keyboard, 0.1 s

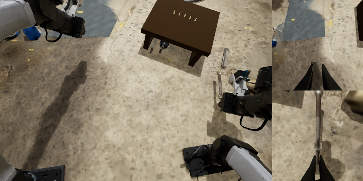R 370 485 162, 6 95 31, 98 0 -20, 11. L -190 427 437, 16 82 55, 96 0 -28, 23. Camera 745, 7 92 40, 100 -7 0

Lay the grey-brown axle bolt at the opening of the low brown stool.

R> x11
